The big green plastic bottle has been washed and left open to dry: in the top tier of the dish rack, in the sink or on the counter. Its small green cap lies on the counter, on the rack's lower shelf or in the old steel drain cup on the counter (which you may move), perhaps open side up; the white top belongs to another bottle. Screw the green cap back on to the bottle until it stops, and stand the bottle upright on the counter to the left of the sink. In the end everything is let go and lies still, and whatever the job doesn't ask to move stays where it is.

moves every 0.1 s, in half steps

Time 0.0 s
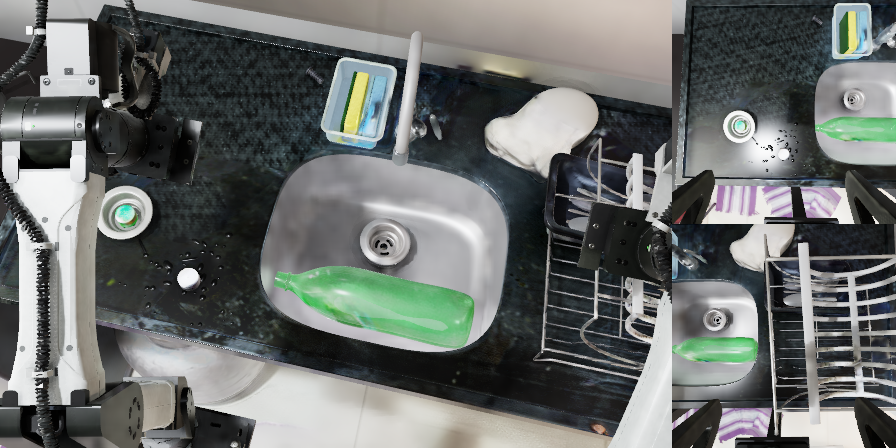C566 R580682323511589545597500476094 L445681356509587549598503478094

L491516512495500503460
L479534525489498505460
L466554539483498508466
L457568545481498508487
L462558538486500509493
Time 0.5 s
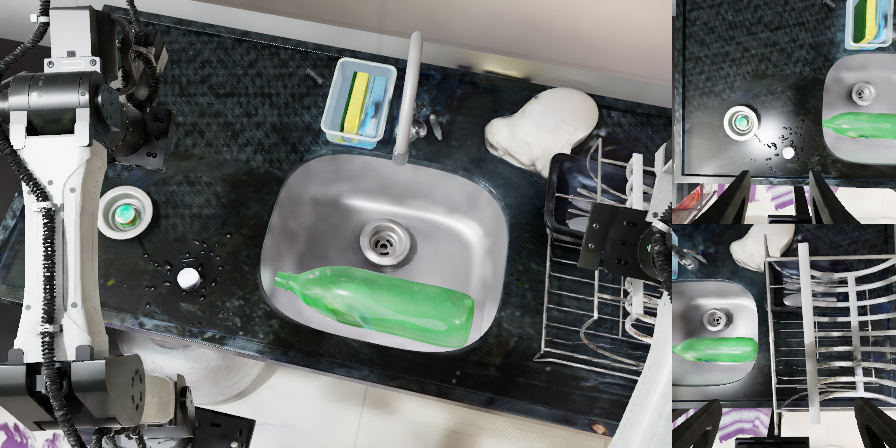C566 R580682323511589545597500476094 L441688360507591542598502480042

L461556534486500509500
L456558533486500509500
L452564532484500510500
L449574528479500509500
L448574524479502509500
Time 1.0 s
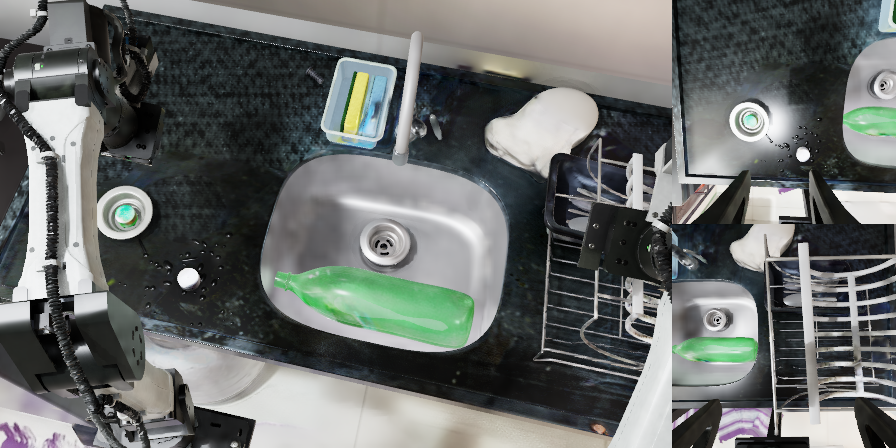C566 R580682323511589545597500476094 L434700366503595531598503481042

L449572520479502509500
L448574514479502507500
L449578510479504507500
L450578506479504505500
L451580501477504505500
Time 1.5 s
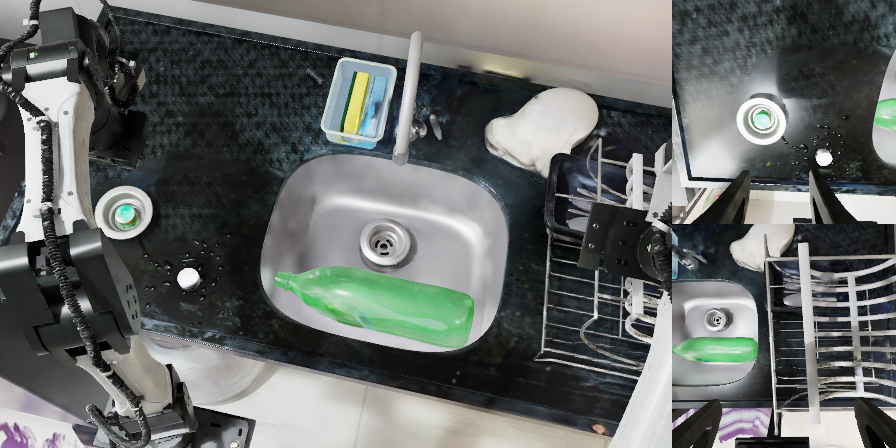C566 R580682323511589545597500476094 L424716370501599517598502481042

L450582497476504504500
L453580493476504504500
L456578488478504503500
L464568486482504502500
L472558484484504502500
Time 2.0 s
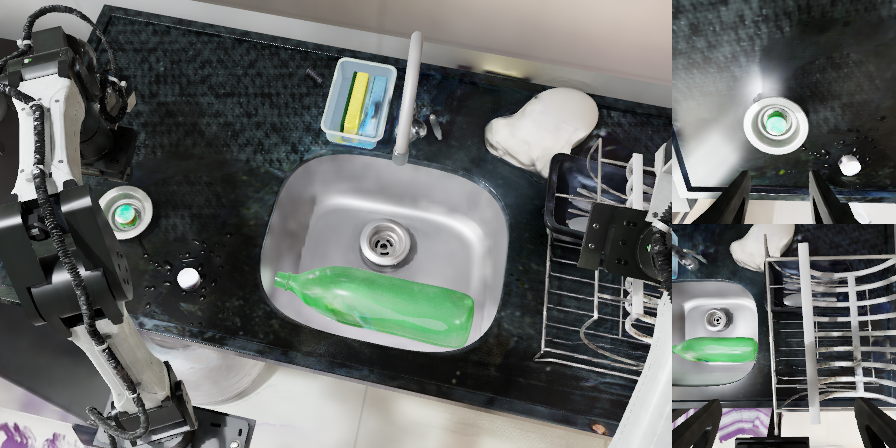C566 R580682323511589545597500476094 L416730371500600506598501480042

L476550485486504501500
L485536487488504501500
L489532486490502500500
L492530485490502500500
L492532483490502500500
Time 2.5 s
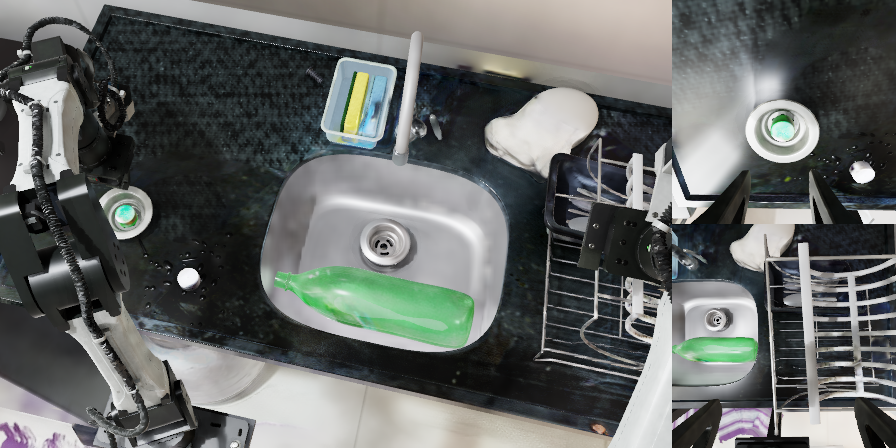C566 R580682323511589545597500476094 L414735371500600504598501480042

L492534483490502500500
L492532483490502500500
L494532483492502500500
L494530485492500500500
L494526485492500500500
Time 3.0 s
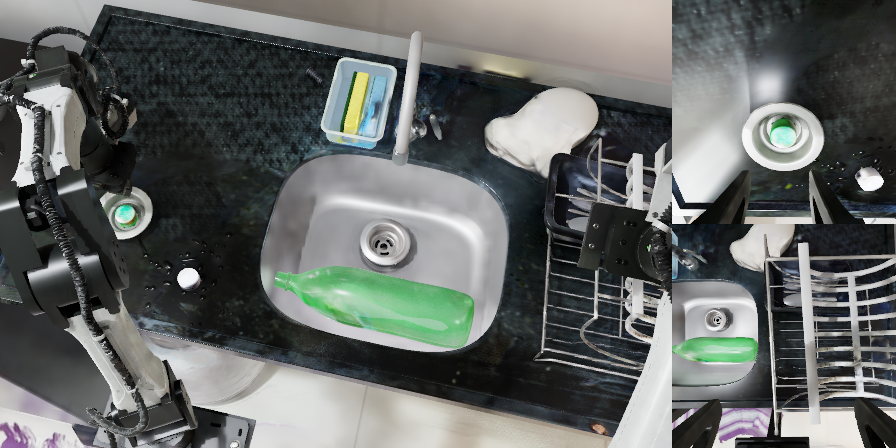C566 R580682323511589545597500476094 L414739370500600503598501479042

L495518487492500500500
L494514485492500500500
L496514482489500498500
L495514481489500498500
L495512481489500498500
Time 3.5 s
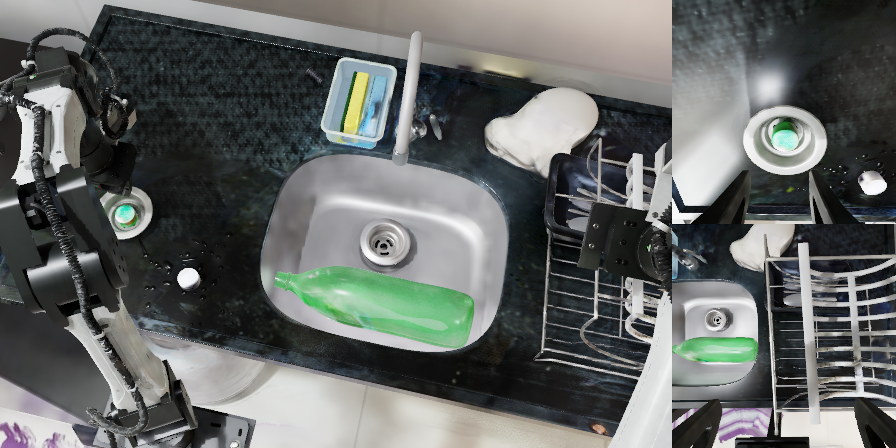C566 R580682323511589545597500476094 L413740371500600503598501479042

L498510482492502500500
L500506484492502500500
L503504487494502499500
L504500491
L503500493
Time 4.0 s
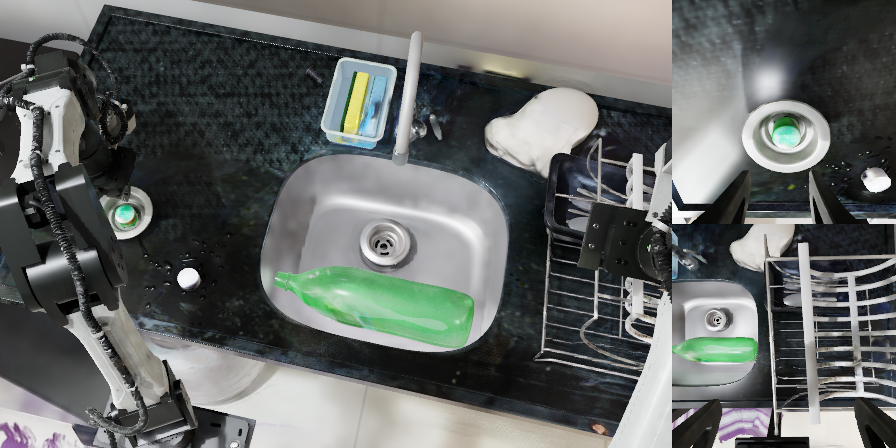C566 R580682323511589545597500476094 L413741369500600501598500479042

L503498495
hold
hold
hold
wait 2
L501514498
